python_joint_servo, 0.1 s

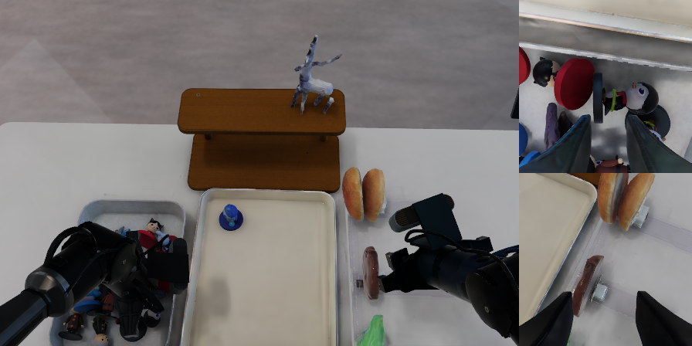R joints 23 72 -53 0 41 0, 297 -177 185, 50 23 -83, 41 -91 -1, 42. L joints -21 88 -50 4 51 60, 261 220 78, 10 1 -100, -99 -14 -10, 24. Camera 5 -12 866, 52 7 -85, 6 -100 -4
right.servo_j([0.407, 1.264, -0.922, 0.002, 0.721, -0.002])
right.gripper.move(0.042)
left.servo_j([-0.361, 1.537, -0.872, 0.062, 0.885, 1.046])
left.gripper.move(0.024)

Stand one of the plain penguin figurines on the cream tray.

left.servo_j([-0.352, 1.583, -0.814, 0.079, 0.748, 1.039])
left.gripper.move(0.022)
